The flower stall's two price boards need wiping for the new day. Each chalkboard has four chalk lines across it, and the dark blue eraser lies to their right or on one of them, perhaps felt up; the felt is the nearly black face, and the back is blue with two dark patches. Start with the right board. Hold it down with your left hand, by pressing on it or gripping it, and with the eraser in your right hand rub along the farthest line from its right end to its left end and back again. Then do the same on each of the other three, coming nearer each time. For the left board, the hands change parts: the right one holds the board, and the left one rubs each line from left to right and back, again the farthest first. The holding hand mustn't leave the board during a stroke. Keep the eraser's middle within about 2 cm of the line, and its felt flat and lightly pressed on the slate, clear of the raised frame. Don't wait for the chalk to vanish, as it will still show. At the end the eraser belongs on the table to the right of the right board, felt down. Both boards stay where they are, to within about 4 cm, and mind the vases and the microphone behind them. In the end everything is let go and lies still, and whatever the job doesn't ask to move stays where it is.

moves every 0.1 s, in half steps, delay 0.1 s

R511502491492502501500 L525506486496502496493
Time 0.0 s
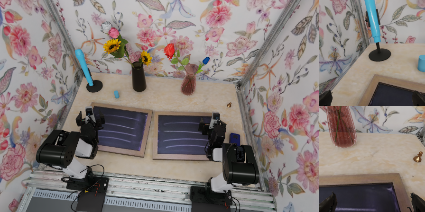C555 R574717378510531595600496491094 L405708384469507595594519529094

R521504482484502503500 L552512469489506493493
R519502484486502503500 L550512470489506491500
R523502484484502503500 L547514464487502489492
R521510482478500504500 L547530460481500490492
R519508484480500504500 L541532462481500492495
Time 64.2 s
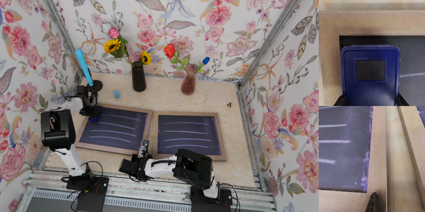C555 R478734335492566574598520492000 L405735393504595531599501485051

R507524491492498495500
R507524489492498495500
R507524489492498495500
R509528487489498493500 L499512494
R513534485487496491500 L501524488496500500490
R515536483487496491500 L515528483494498499490
R517540483485496489500 L529524482494498499490
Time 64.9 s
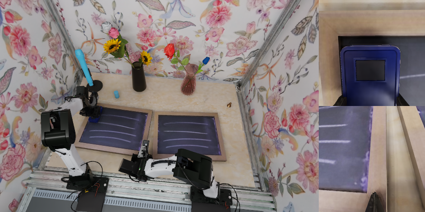C555 R478734335493566574598520492000 L405736392504595531599501485051

R517540483485496489500 L547514486
R517540483485496489500 L563510485496496498490
R517540483485496489500 L575510480494496499490
R517540483485496489500 L576510473492496499490
R517540483485496489500 L572510470490494499490
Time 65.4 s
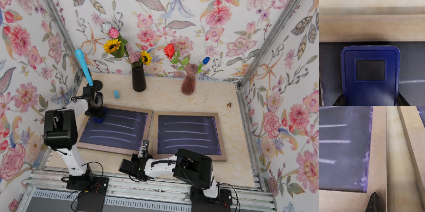C555 R478734335493566574598520492000 L413737393504594533599501484052

R517540483485496489500 L570510468490494499490
R517540483485496489500 L567510466490494499490
R517540483485496489500 L565510464490494501490
R517540483485496489500 L567510464490494501490
R517540483485496489500 L569510464492496501490
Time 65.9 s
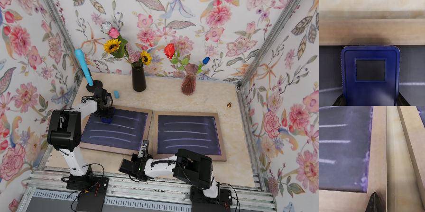C555 R478734335493566574598520492000 L427737392504595532599501484052

R517540483485496489500 L567510464492494501490
R517540483485496489500 L563510464492494501490
R517540483485496489500 L561510465492494501490
R517540483485496489500 L561510465490494501490
R517540483485496489500 L559510467490492501490
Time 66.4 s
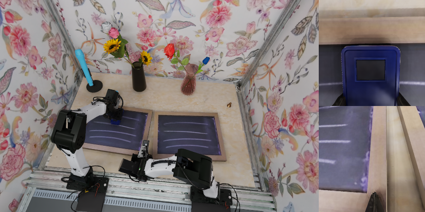C555 R478734335493566574598520492000 L440737390505594533599501483053

R517540483485496489500 L560510469492492501490
R517540483485496489500 L562510471492494501490
R517540483485496489500 L562510471492494503490
R517540483485496489500 L562510473492494503490
R517540483485496489500 L562510473492494503490
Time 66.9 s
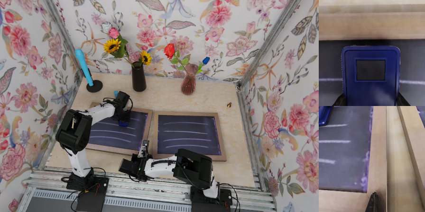C555 R478734335493566574598520492000 L451737387505594532599501484052

R517540483485496489500 L560510473492494501490
R517540483485496489500 L560510471492494501490
R517540483485496489500 L560510471492494501490
R517540483485496489500 L560510469492494503490
R515540483485496489500 L556512471492496503490
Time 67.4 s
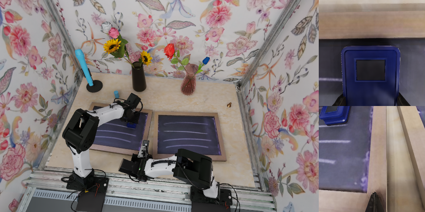C555 R478734335493566574598520492000 L464737385505594533599500484052

R517540483485496489500 L548512472492498503490
R517540483485496489500 L512512479492498505490
R517540483485496489500 L481512484493498507490
R517540483485496489500 L453512490493498509490
R517540483485496489500 L433512492493500509490
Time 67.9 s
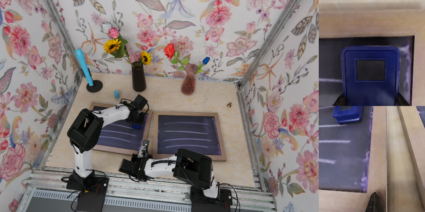C555 R478734335493566574598520492000 L470737384506594532598500483052

R517540483485496489500 L415510493493498509490
R517540483485496489500 L409510492493498509490
R517540483485496489500 L413510489493500509490
R517540483485496489500 L416510485493502509490
R517540483485496489500 L416510485493504509490
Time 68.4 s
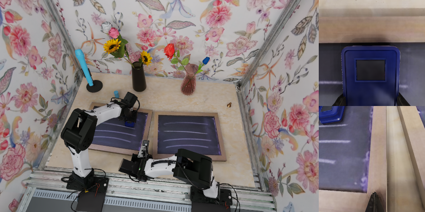C555 R478734335493566574598520492000 L458737387506594533599499484052

R517540483485496489500 L416510485493504509490
R517540483485496489500 L416510485493502509490
R517540483485496489500 L420510485493502509490
R517540483485496489500 L422508483493504507490
R517540483485496489500 L420508485493504507490
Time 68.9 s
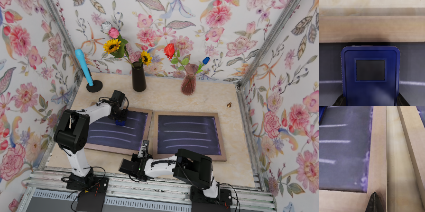C555 R478734335493566574598520492000 L443737389506594533599499484052

R517540483485496489500 L420508483493502507490
R517540483485496489500 L422508483493502507490
R517540483485496489500 L424508482493504507490
R517540483485496489500 L424508482493504507490
R517540483485496489500 L424508484493504507490
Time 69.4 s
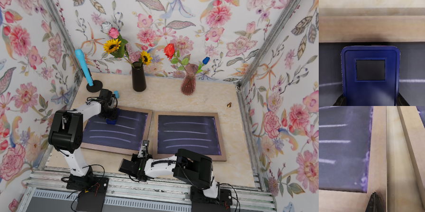C555 R478734335493566574598520492000 L430737391506594533599499484051

R517540483485496489500 L429508486493504507490
R517540483485496489500 L433508486493504507490
R515540483485496489500 L435506490492504505490
R517540483485496489500 L435506492492504505490
R517540483485496489500 L433506496492504503490
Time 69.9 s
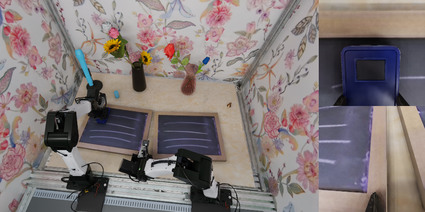C555 R478734335493566574598520492000 L415737392504594533599501485051

R517540483485496489500 L439506495494502503490
R517540483485496489500 L443506495494500503490
R517540483485496489500 L469490493
R517540483485496489500 L489474493496502500490
R515536483487496491500 L500478480
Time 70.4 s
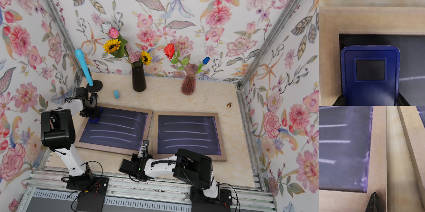C555 R478734335493566575598520492000 L404737392504595531599501486052

R513534485487498493500 L501484470
R511532487489498493500 L499486462
R511530487489498493500 L499486462
R509528487489498493500 L497486468
R509526487490498495500 L500488474
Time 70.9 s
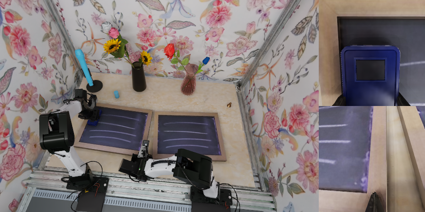C555 R478734335493566575598520492000 L403737388504595530599501485052

R509526489492498495500 L500488476
R507524489492498495500 L500490476
R507522489492498495500 L498490476
R507522489492498495500 L498490482
R507522489492498495500 L501488486
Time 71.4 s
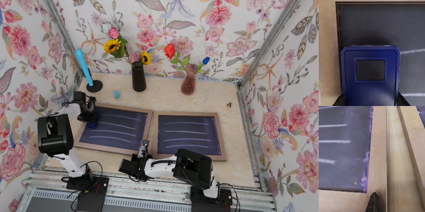C555 R478734335493566575598520492000 L403737384504595530599501485052

R507524489492498495500 L501488490
R507522489492498495500 L501488490
R507522491492498495500 L501488490
R507524491492498495500 L501488490
R507522489492498495500 L501490494
R507522489492498495500 L502492496
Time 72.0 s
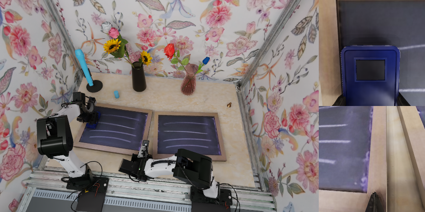C555 R478734335493566575598520492000 L403735383504595531599501485052

R507524489492498495500
R507522489492498495500
R507522489492498495500
R507522489492498495500
R507522489492498495500
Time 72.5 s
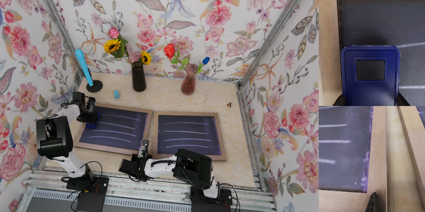C555 R478734335493566575598520492000 L403735383504595531599501485052

R507522491492498495500
R509528487490498495500 L499510494
R513534485487496493500 L501522488496500500490
R515536483487496491500 L515522485494500499490
R516540481485496489500 L527516490496498498490
R516540481485496489500 L545516486494498499490
R517540483485496491500 L559516483494496499490
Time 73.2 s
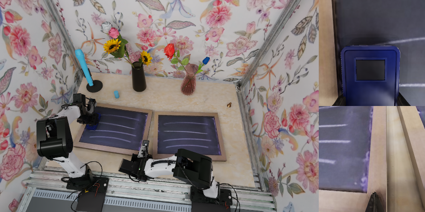C555 R478734335493566575598520492000 L405737381504595530599501485052

R517540483485496489500 L567514482494496499490
R517540483485496489500 L565514482494494499490
R517540483485496491500 L561514483494494499490
R517540483485496491500 L559512485494494499490
R517540483485496491500 L559512485494494499490
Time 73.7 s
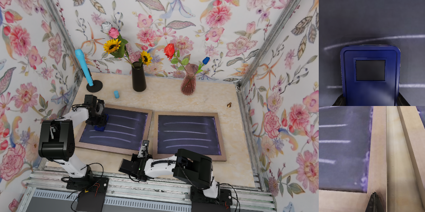C555 R478734335493566575598520492000 L417737379504595530599501484052

R516540481485496491500 L561512485494494499490
R517540483485496491500 L561512483494492501490
R517540483485496491500 L559512481494492501490
R517540483485496491500 L559512481496492500490
R516540481485496491500 L557512481496492500490
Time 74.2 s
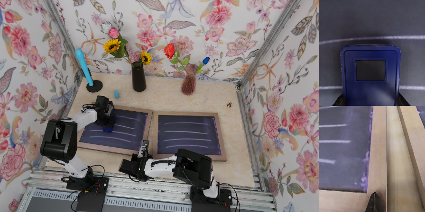C555 R478734335493566575598520492000 L429737378504595530599501483052

R516540481485496491500 L557512481496492500490
R517540483485496491500 L557512483496492500490
R517540483485496491500 L557512483496492500490
R517540483485496491500 L557512485496492500490
R516540481485496491500 L557512485494492501490
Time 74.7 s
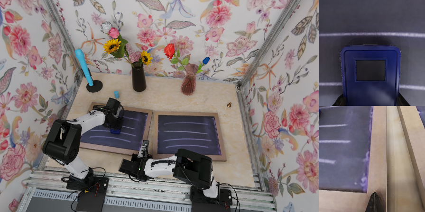C555 R478734335493566575598520492000 L441737375504595530599501483052

R516540481485496491500 L557510489496492500490
R517540483485496491500 L559510491496492500490
R517540483485496489500 L559512491496494502490
R517540483485496491500 L559512491496494502490
R516540481485496491500 L559512491496494502490
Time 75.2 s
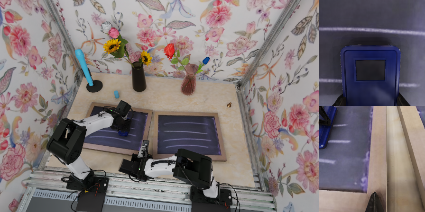C555 R478734335493566575598520492000 L453737372506595530599499483052

R517540483485496491500 L557512491496492502490
R517540483485496491500 L555512491496492504490
R517540483485496491500 L549512492498494504490
R517540483485496491500 L543512492499496506490
R516540481485496491500 L508514499499498508490
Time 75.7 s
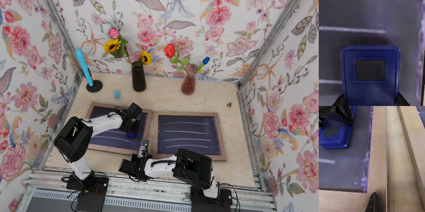C555 R478734335493566575598520492000 L465737369507595529598498483052

R517540483485496491500 L476516506497498512490
R517540483485496491500 L449516510497498512490
R517540483485496491500 L427516514497498512490
R517540483485496491500 L419516513497498512490
R516540481485496491500 L420516509497500510490
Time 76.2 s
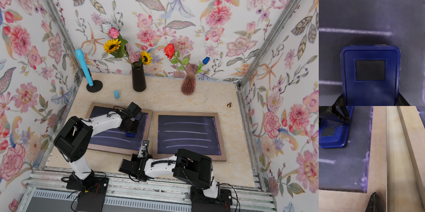C555 R478734335493566575598520492000 L461737370505596529599500484052

R516540481485496491500 L426516508497504508490
R517540483485496491500 L428514508497504506490
R517540483485496491500 L428514508497504506490
R516540481485496491500 L430514508497504506490
R517540483485496491500 L432514508497506506490
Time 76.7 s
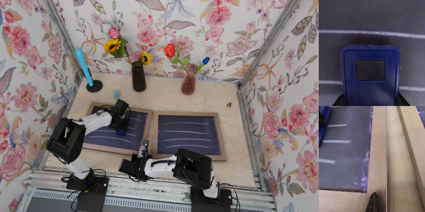C555 R478734335493566575598520492000 L447737374504595529599501485052

R517540483485496491500 L432514508496506504490
R516540481485496491500 L432514508496506504490
R516540481485496491500 L432514506496506504490
R517540483485496491500 L434512506496506504490
R517540483485496489500 L434512506496506504490
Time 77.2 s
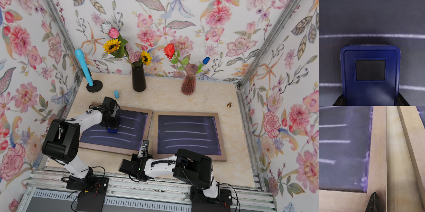C555 R478734335493566575598520492000 L434737376504595530599501485052

R517540483485496491500 L434512504496504504490
R516540481485496491500 L434512504496504504490
R516540481485496491500 L436512503496506504490
R517540483485496491500 L436512505496506504490
R517540483485496491500 L436512505496506502490
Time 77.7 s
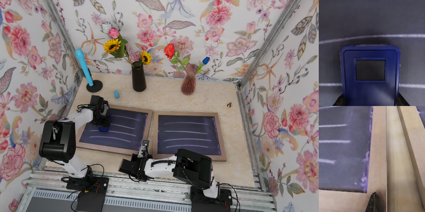C555 R478734335493566575598520492000 L420737378503595530599502486052

R517540483485496491500 L440512507496508502490
R517540483485496491500 L441512509496506500490
R516540481485496491500 L443512513496506500490
R516540481485496491500 L443510515
R517540483485496491500 L447510515496502500490
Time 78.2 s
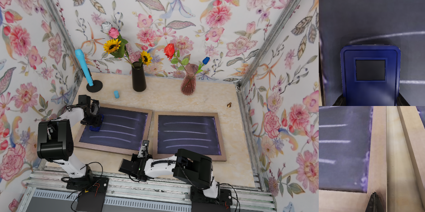C555 R478734335493566575598520492000 L407737379502595530599502486052

R517540483485496491500 L470492503500504500490
R517540483485496491500 L489476493504504498490
R515536483487496491500 L500478476504506498490
R513534485487498493500 L499484464
R511532485487498493500 L496500456
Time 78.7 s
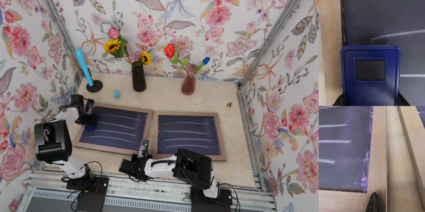C555 R478734335493566575598520492000 L402734378502595532599502486052

R511530487489498493500 L497510462
R509528487489498493500 L498508472
R509526487490498495500 L498504480
R509526487490498495500 L499502484
R509526489492498495500 L499502484
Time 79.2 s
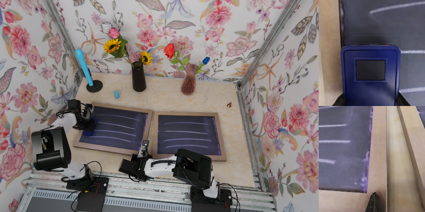C555 R478734335493566575598520492000 L401735370503595531599502485052

R507524489492498495500 L499504486
R507524489492498497500 L497504486
R507522489492498497500 L497502492
R507524489492498497500
R507522489492498497500
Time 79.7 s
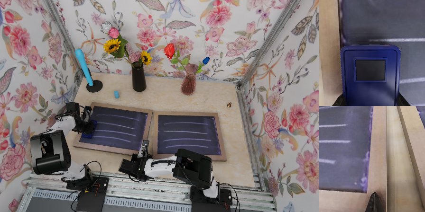C555 R478734335493566575598520492000 L401735367503595531599502485052

R507522489492498497500
R507524489492498497500
R507524489492498497500
R507522489492498497500
R507524489492498497500
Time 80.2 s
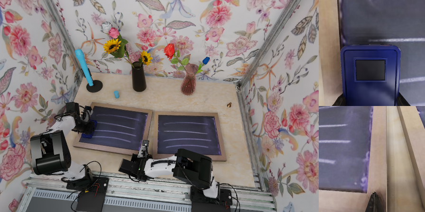C555 R478734335493566575598520492000 L401735367503595531599502485052

R507522489492498497500
R507522489492498497500
R507522489492498497500
R507524489492498495500
R507524489492498497500
R507522489492498497500
R507522489492498497500
R509528487490498495500 L501512492496500498490
R513534485487496493500 L503524486494500499490
R515536483487496491500 L518528480492498497490
R516540481485496491500 L533524481492496497490
R516540481485496491500 L549514490494494497490
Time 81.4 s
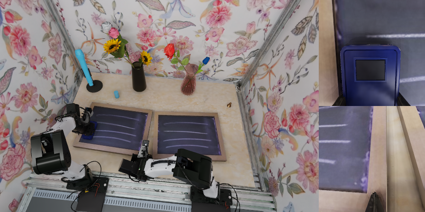C555 R478734335493566575598520492000 L401737366504595530599501485052

R517540483485496491500 L567512490494494497490
R517540483485496491500 L573512486492494497490
R516540481485496491500 L571512480492492497490
R517540483485496491500 L566512478492492499490
R516540481485496491500 L566512476492492499490
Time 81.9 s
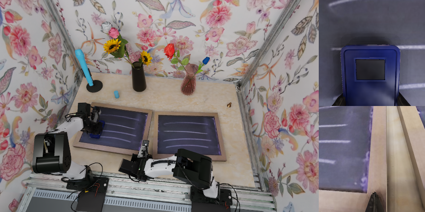C555 R478734335493566575598520492000 L413737368504595531599501484053

R516540481485496491500 L566512476490492499490
R517540483485496491500 L564512476490490499490
R517540483485496491500 L562512475490490499490
R516540481485496491500 L562512475490490501490
R516540481485496491500 L560512475490490501490
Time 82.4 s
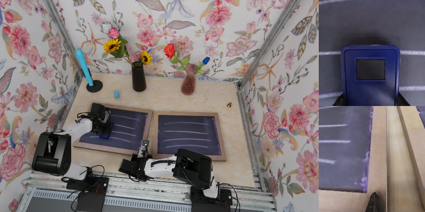C555 R478734335493566575598520492000 L426737367505595532599501483052

R517540483485496491500 L560512477490492501490
R517540483485496491500 L560512477492492501490
R517540483485496491500 L560512477492492501490
R516540481485496491500 L562512477492492501490
R516540481485496491500 L560510479490490501490
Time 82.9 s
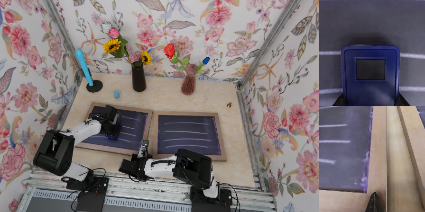C555 R478734335493566575598520492000 L439737365505595532599501483052

R517540483485496491500 L560510477490490501490
R517540483485496491500 L560512475490492501490
R516540481485496491500 L558512473492492503490
R516540481485496491500 L558512473492492503490
R517540483485496491500 L560510473492492503490
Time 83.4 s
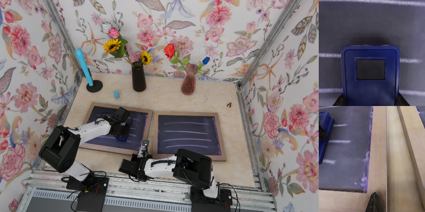C555 R478734335493566575598520492000 L452737364505595532599501484052

R517540483485496491500 L560510473492492503490
R517540483485496491500 L558510471492494503490
R516540481485496491500 L558512469492494503490
R516540481485496491500 L550512472492496503490
R516540481485496491500 L546510474492498503490
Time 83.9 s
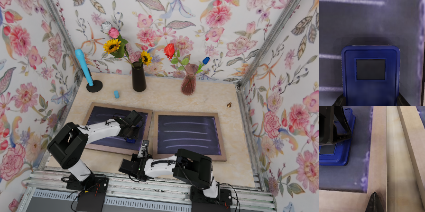C555 R478734335493566575598520492000 L465737361505594532599500483052

R517540483485496491500 L508514479491498507490
R517540483485496491500 L477514484491500511490
R516540481485496491500 L445516489491500511490
R516540481485496491500 L423516493491500511490
R517540483485496491500 L409516496491500511490
